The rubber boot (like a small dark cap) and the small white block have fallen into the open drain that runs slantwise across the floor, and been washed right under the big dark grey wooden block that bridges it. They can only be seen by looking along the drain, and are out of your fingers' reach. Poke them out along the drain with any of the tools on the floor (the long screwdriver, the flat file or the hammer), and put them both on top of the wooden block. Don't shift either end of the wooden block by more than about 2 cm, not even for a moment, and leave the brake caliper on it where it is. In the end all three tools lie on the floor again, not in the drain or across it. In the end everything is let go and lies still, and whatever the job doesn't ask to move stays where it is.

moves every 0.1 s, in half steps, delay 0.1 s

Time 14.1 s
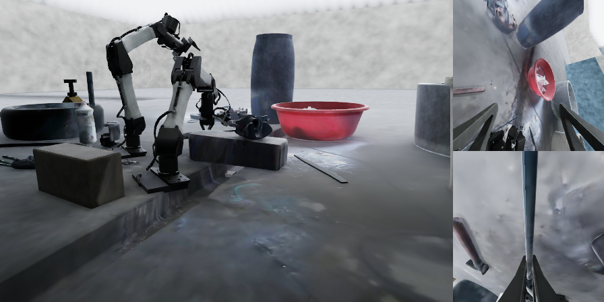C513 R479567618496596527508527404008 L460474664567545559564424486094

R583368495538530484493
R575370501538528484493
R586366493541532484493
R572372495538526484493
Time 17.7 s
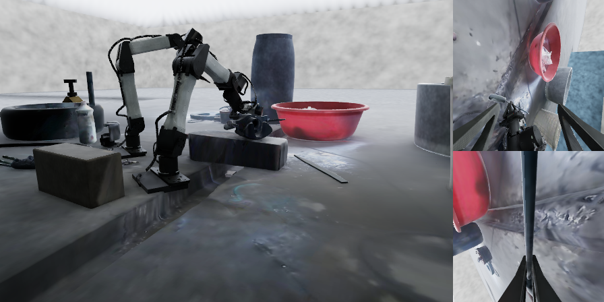C513 R526552607541578547458562434008 L488496642573559533560420510089

R554360486537520477493 L547514484491498492495
R551360486535518476493 L545512486493498493500
R549362487535516476493 L540510489494498494500
R540362491532512476493 L527504501497496494500
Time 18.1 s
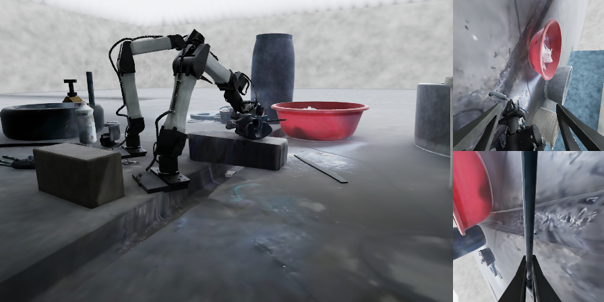C513 R528552606544577547456564437008 L491498640574560530559420512084

R534360494531510477493 L520498506499496493500
R533360493531510477493 L520498506500496494500
R531362494531510477493 L518498504
R547364487534516477493 L538514487491498494500
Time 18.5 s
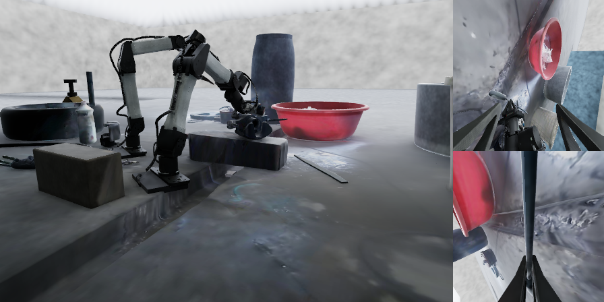C513 R530550606546575548456566439008 L492498640575559530558420513084

R557382483535522479493 L554530472486502494500
R547414484528520483493 L549530470484502496500
R542442483524520487493 L552536467482502496500
R537458480523522491493 L556532463479502493500
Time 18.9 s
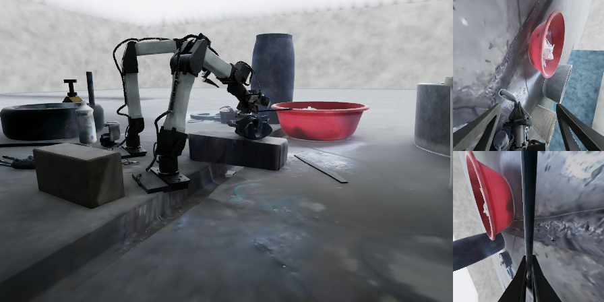C513 R538538604557564551457576452008 L499502636576560526557420517084

R542456477525524491493 L565538455476504493500
R538452481524520490493 L554532460480504494500
R540450480525522489493 L555534459479504493494
R540452480527522487493 L558532456477504492494
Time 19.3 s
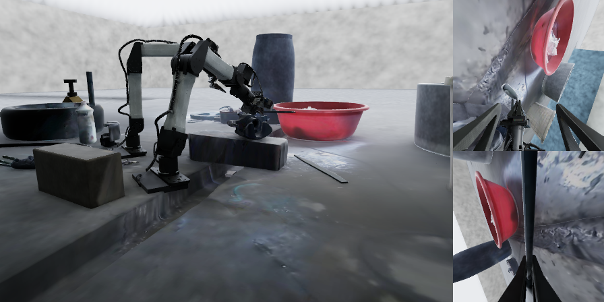C513 R544539601563560549453580462008 L507508631577561521556421524083

R542454477528524489493 L566538447473506490500
R537452480525522489493 L556534455476506493500
R534450483524520487493 L555536453475508494500
R528454486523516489493 L555530453475508492500
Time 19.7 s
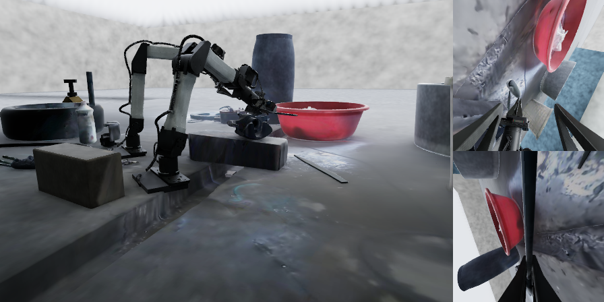C513 R549538597570555546451583473008 L516515625578561515554422532079

R524460487520514489493 L555528450475508492500
R521462487518512490493 L551524452477508492500
R518462490516510490493 L538516462482508493500
R511462494513506493493 L532512467484508493500
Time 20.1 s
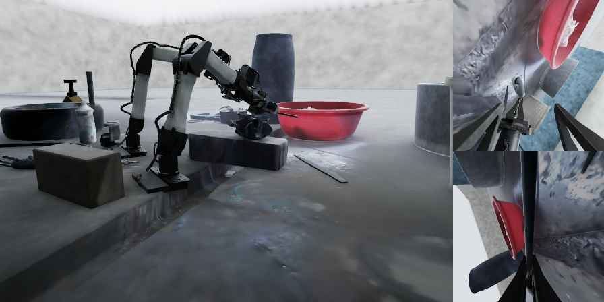C513 R553537596574551544452586481008 L523520620580560509553424538079

R506464497510504493493 L527510470486506494500
R504466499508502494493 L524512470487508496500
R504466499508502494493 L523514472487508499500
R503466500507502493493 L521514473490508499500
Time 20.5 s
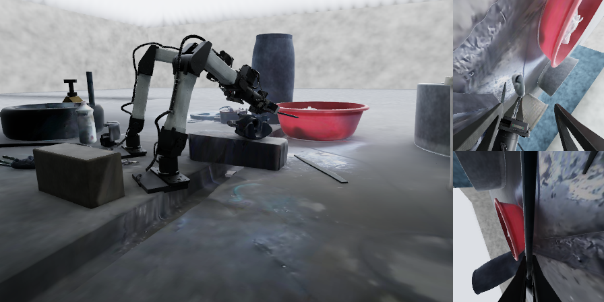C513 R554537595575550544452586484008 L526521618581558506551425542079

R503468500507502493493 L520512474490508499500
R501470499506502494493 L521506473489508497500
R501472499506500494493 L520504474490508496500
R499478499 L515500479492508497500
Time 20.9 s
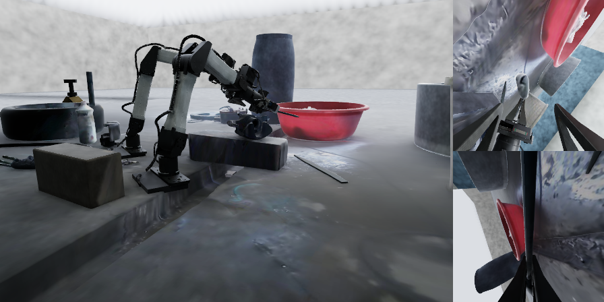C513 R554535595576548544453587486008 L529524616581558504551426544079

R500486500 L511496480494508497500
L508494483494508497500
R500508500 L508494483494508497500
R500510500 L507494484494508497500
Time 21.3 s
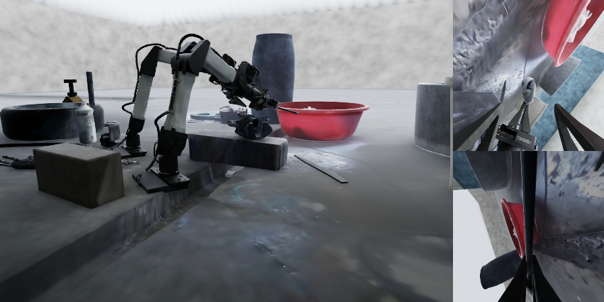C513 R554531595577545545455589488008 L529524616581558504551426545079

R499510499 L507496484496508499500
R499510499 L507496487496506499500
R500510500 L507494490
R500508500 L506490494
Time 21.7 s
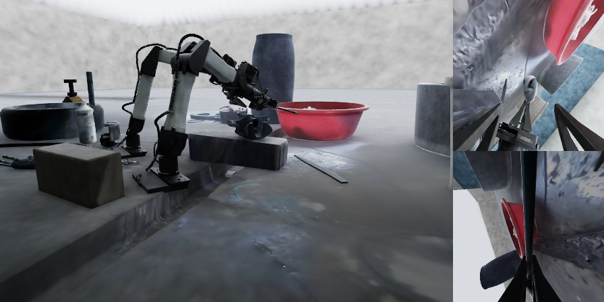C513 R554532595577545545455589488008 L530525614581558500552427545079

R500508500 L503486497
R500506500 L500488500
R499506501 L499496501
R499506501
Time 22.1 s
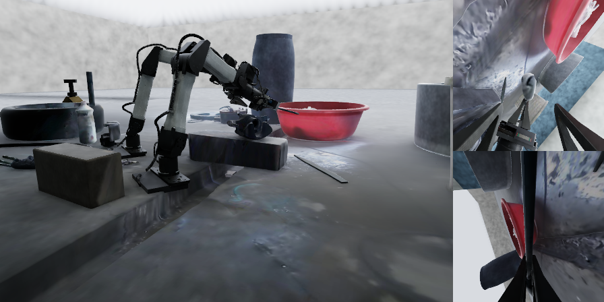C513 R554532595577545545455589488008 L530524613582558499552427545079

R499506501
R499506501
R499506501
R499506501
R499506501
R499506501
R499506501 L516510499501500499490
R499506501 L534520497501500499490
R499506501 L554534494501500499487
R499506501 L559544494501500499492
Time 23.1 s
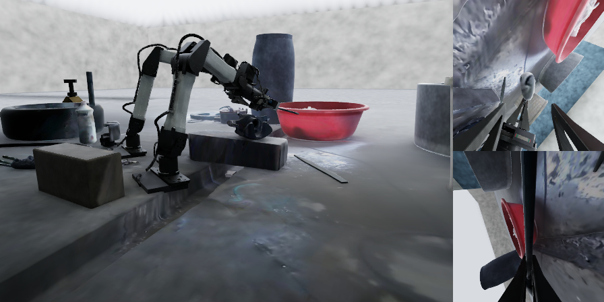C513 R554532595577545545455589488008 L533525613582557499552427544067

R499506501 L549540498
R499506501 L541528501503498497493
R500506500 L537516506504496496493
R499504501 L535512507503496494500
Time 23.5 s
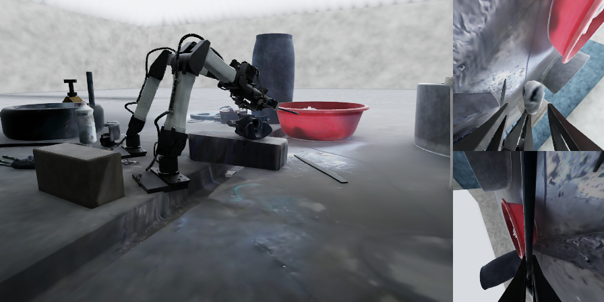C513 R554532595577545545455588488008 L539531611581558497553428544057

R499504501 L528514508503496497500
R500504500 L524518510504496499495
R500504500 L524520510504496499495
R499504501 L523520508504496499500
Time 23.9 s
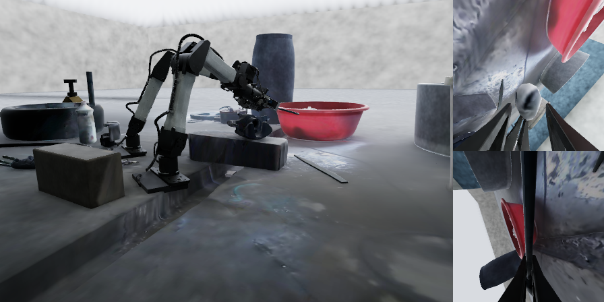C513 R554532595577545545455588488008 L543532611582557497553427544052

L523522508504496499500
L523522508503494500500
L518516510504494499500
L516512510504494499500
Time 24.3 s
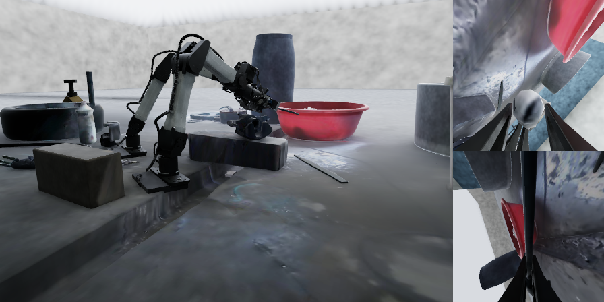C513 R554532595577545545455588488008 L545533610582557496553427544051

L511512511504494499500
L510510513504494499500
L509512514504494499460
L509512511504494499460
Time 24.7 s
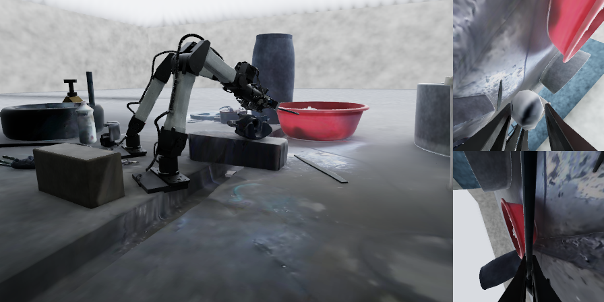C513 R554532595577545545455589488008 L546533610582557496553427544041

L509512511503494500470
R500504500 L507510513504494499471
L506508514504494499471
L504506516504494499471
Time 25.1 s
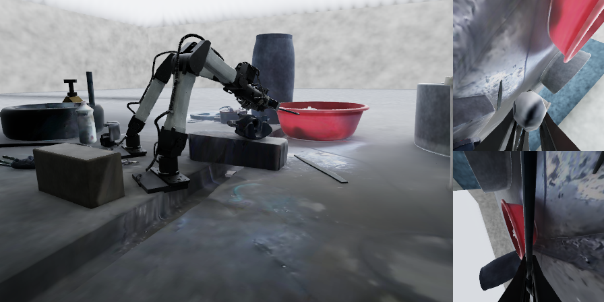C513 R555532594577545544455588488008 L546534610582557496553427544030

L501504516504494499490
L503504514504494499490
L501504513503496500490
L500504511
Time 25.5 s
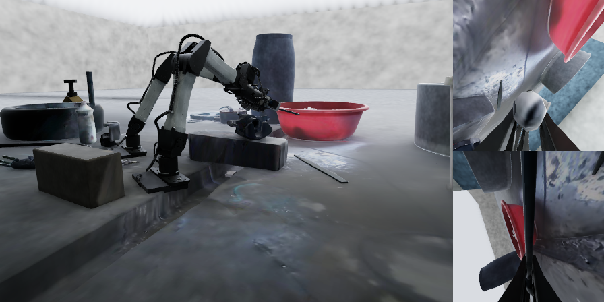C513 R555532594577545544455588488008 L547534609582557496552427544030

R496500501 L500504511
R496498501 L501504510
R496500501 L501504510
R496500501 L501504510
R496500501 L500504508
R496500501 L500504508
L500504508
L500504508
L500504508
R496500501500500500538 L500504508
R496500501500500500538 L500504508
R496498501501500501525
R500500497 L493482484496510499490
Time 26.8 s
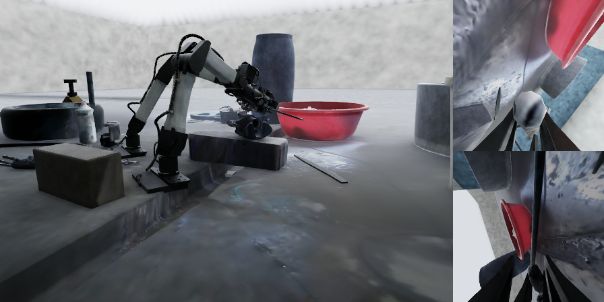C513 R555533595577545545455588487044 L547538613581558504551426544030

R501500496 L494470477493512496490
R501500496 L494470475493512496490
R482488485 L494470477493512496490
R462478473 L494472477493512496490
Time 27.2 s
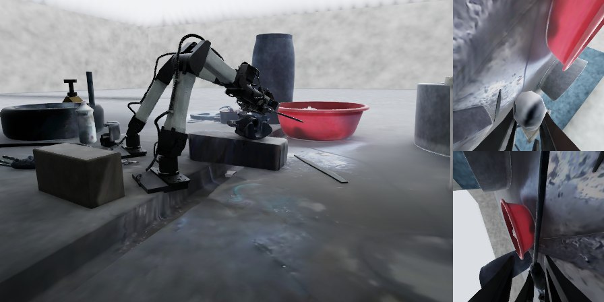C513 R554533595577546545455588488044 L547539614581559504551426544030

R443464458499500501500 L494472480496510496490
R433450451499500504500 L494472486497506497490
R435448444499502507500 L494476492
R440464432496504513506 L486492506501508504490
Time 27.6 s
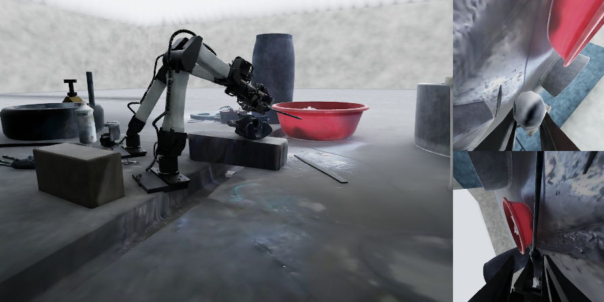C513 R547525590576545547455588489044 L547537612582557500552426544030

R443484424493504518506 L482512518501512510490
R445496420490504524500 L477528531504516516490
R460510438490502521500 L483526528504510513490
R463514435493502524500 L485526541504510513490
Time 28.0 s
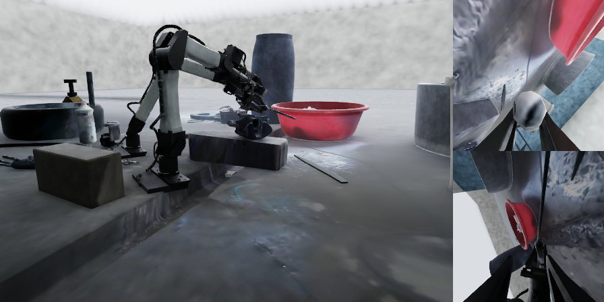C513 R538516581575548547451586491050 L544537614580560496556428541030

R466518424493502527500 L486526551504512513490
R461514408494502528500 L483530568506514514490
R466512427496502524500 L490532558504510513490
R464514428497502525505 L486552559504512518490
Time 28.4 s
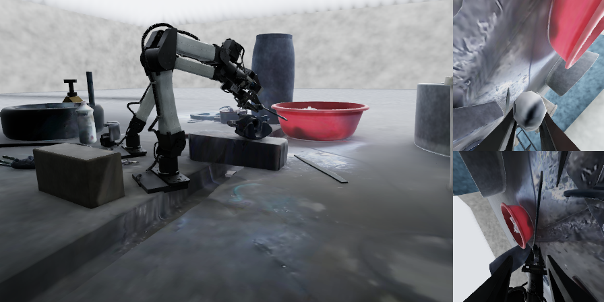C513 R533513569570554546442581492050 L540535626578562495560428536030

R462526425496502530505 L483576554504516524490
R459526411496502533500 L479592561503520528490
R464522431496502527500 L483592545502514527490
R460524432497502528500 L476596550502516527490
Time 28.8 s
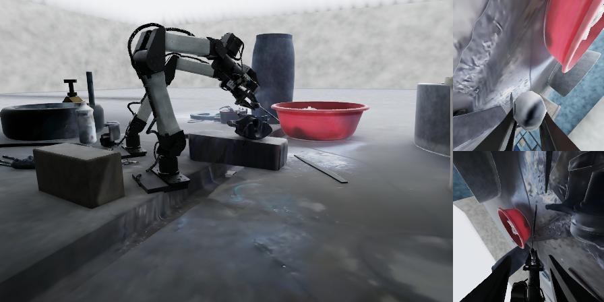C513 R528512558566560545434575495054 L537537636575566493565430529030

R457532429499502533500 L472596548503520528490
R456530414500504537500 L472596554503524528490
R460524432500502528500 L476590544502518524490
R455530438500502531505 L470598541502518527490
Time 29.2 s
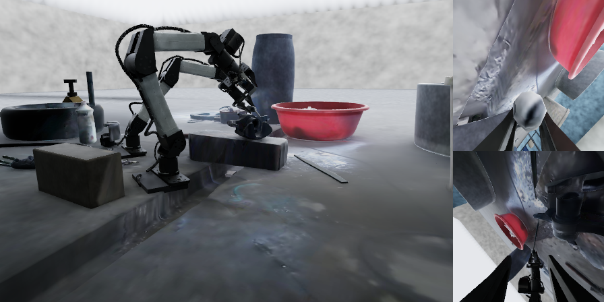C513 R525513548560566545427568498054 L534541644570571492570432522030

R452534435502502535505 L469602537503522528490
R449538418502506538500 L470606541506524528490
R455530441502504530500 L475598531503518525490
R447536448503500531500 L479606527504512527490
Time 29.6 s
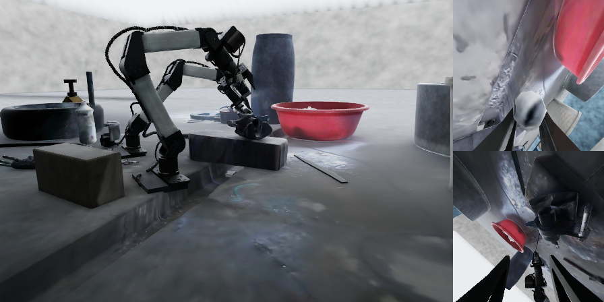C513 R521515537554572543419558505058 L531546652565575491576436511030

R447546445503502534500 L489610523506510525490
R449554432504504538500 L496612524509508525490
R443564435506504540506 L496616507506504528490
R440572444507502541506 L493616490503502531490
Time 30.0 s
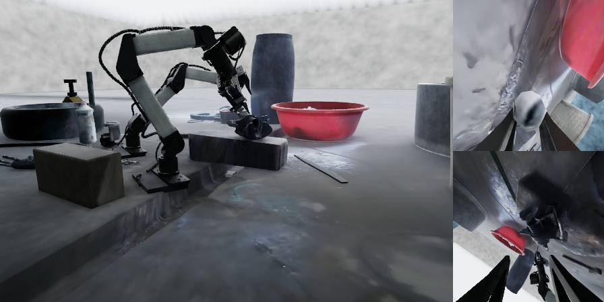C513 R516519525547578542412546514061 L530553656561579492579439503030

R440572455509502540500 L494608477502500530490
R442576465511500540500 L494604460499502530490
R442580471513500541500 L496606439496504530490
R445578476513500538500 L493610434493504533490
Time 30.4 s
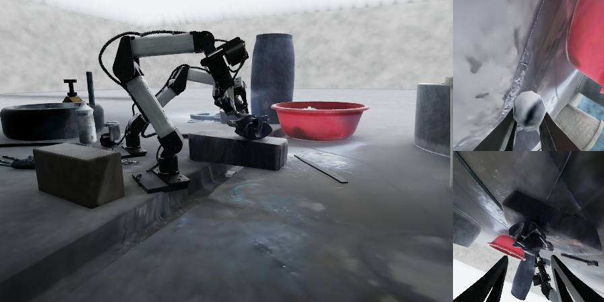C513 R511529518538582543407532520064 L531556654558581493581442501030

R443582489514500540505 L491614441496504533490
R443586500517500540505 L493612453500500531490
R446586506517500540500 L490616465502498533490
R451586513519500541500 L486618475502496533490
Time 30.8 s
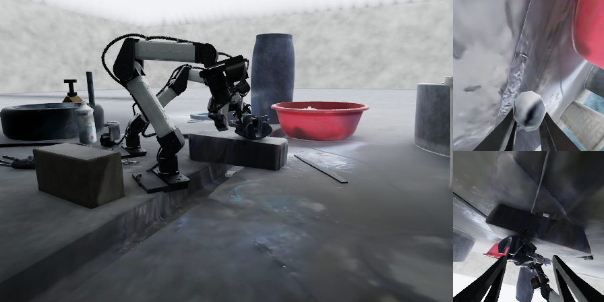C513 R505541514527585546404517524068 L533559646556583492583444496030

R456586519519500541500 L486618480502496530490
R459586521519500538500 L486612486503496528490
R465582527519502535505 L486606489502496527490
R470574527517504531505 L489604489502496527490
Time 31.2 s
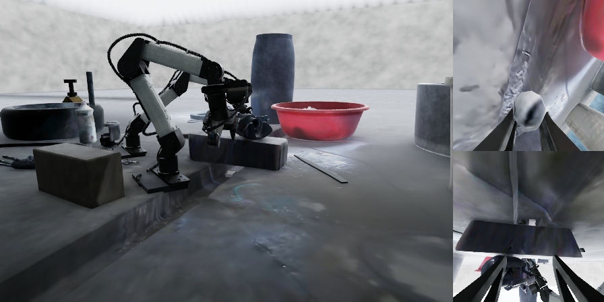C513 R499554516510585551403497525069 L534562643553585493585447494030

R475564528517504528500 L489602489502496524490
R477554528516504524500 L490594487502496524490
R482538524514502520500 L490584490501496521490
R482532521511504520500 L489582492500496520490
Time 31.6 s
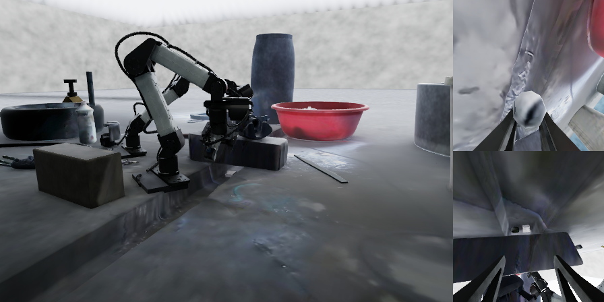C513 R496564519502583556405485526073 L534565642550586494586449493030

R480528520510502518500 L489582494500496520490
R476526518509502520500 L489582494500496520490
R475524517509502520500 L489582494500496520490
R475522517509502520500 L489574494499496518490
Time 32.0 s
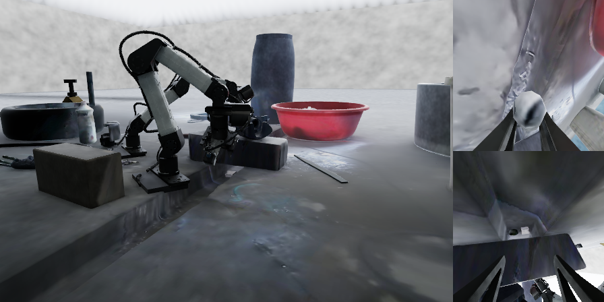C513 R496568521500582557405482526073 L534568642549587494587451493030

R472524517510502521500 L491552494499498513490
R472524517510502521500 L493524499499498507490
R473520516509502520500 L494506500
R476512513509502517500 L494506500
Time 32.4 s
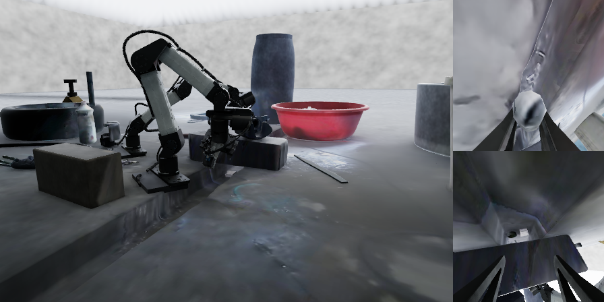C513 R495570522498581558406479526073 L533575641544590494590456495030

R476508510507502516500 L494506500
R475508509507502516500 L494506500
R473508510506502517500 L494506500
R473508510507502518500 L494506500
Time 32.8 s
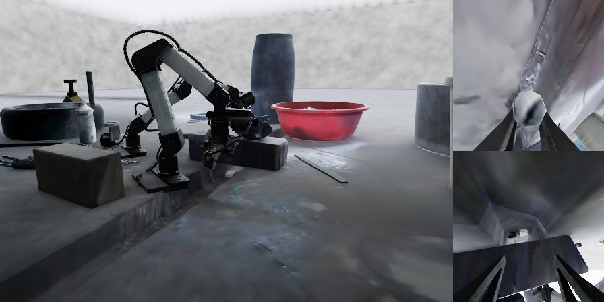C513 R495571522497581559406478526073 L533575641544590494590456495030

R476504507506502514500 L494506500
R482502504504502510500 L494506500
R486498503503502508500 L496506499
R490498501501500507500 L496506499
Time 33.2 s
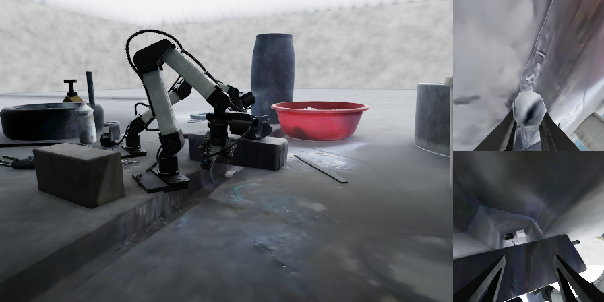C513 R493572523495579561407474526073 L533575641544590494590456495030

R492498500 L497506500
R493498499 L497506500
R496498499 L497506500
L497504500
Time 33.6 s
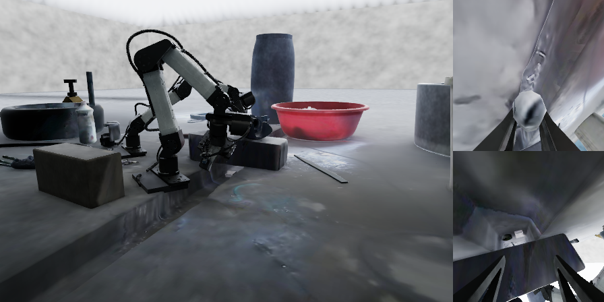C513 R492572523493579561408471526073 L533575641544590494590456495030

L497504500
R504498499 L497504500
R504498499 L497504500
R504498499 L497504500
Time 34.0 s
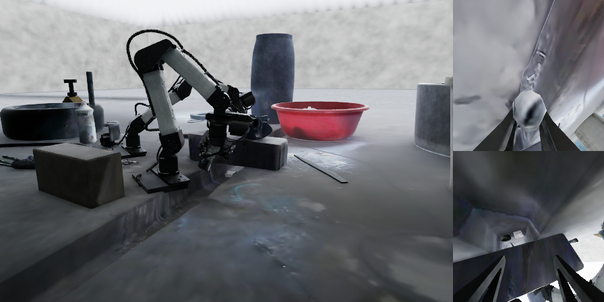C513 R491572523492578561408470526073 L533575641544590494590456495030

R506498500 L497504500
R506498500
R506498500
R507498499 L496492504499500499490
R504498499 L493482507497498497490
L493484507
L493484507
L493488493494498500490
L493492479493496501490
L494496466490496501490
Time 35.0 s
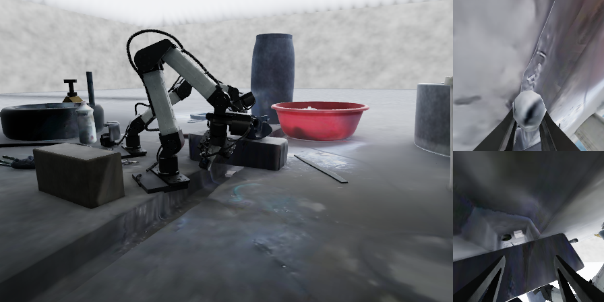C513 R492572523492579561408470526073 L532575641542590494590458496030

L497496458489498503490
L500494455489498500490
L504490459490498499490
L504490467490496496490
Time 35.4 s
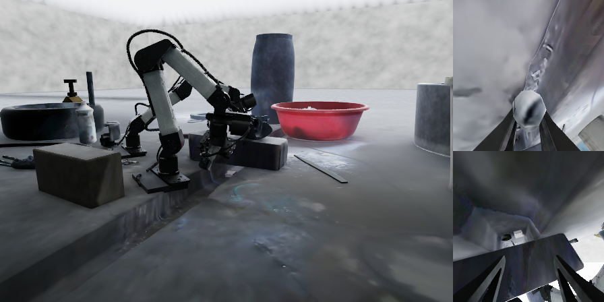C513 R492572523492579561408471526073 L532578636538592493592461495030

L504486476490496496490
L506486477491496494490
L508486477493496493490
L510490476493498496490
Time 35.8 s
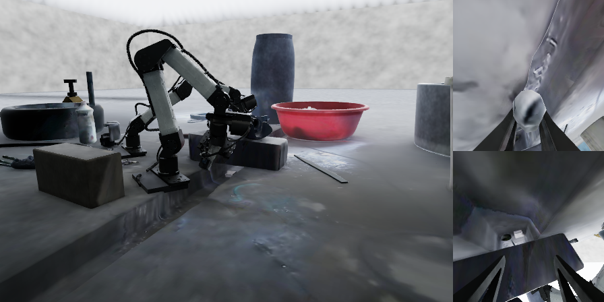C513 R492572523492579561408471526073 L531579634537593492593463495030

L511486477494498494490
L513482484494498492490
L511482491494496492490
L510482496493496493490
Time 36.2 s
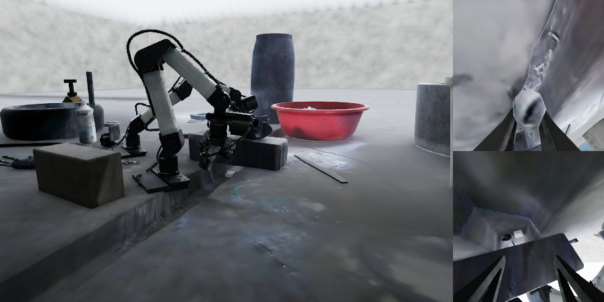C513 R492572523492579561408471526073 L531579632536593492593464494030

L510482496493496493490
L510482496493496493490
L510482496493496493490
L510482496493496493490
L508484497494496492490
L508484497496498493490
L508484497496498493490
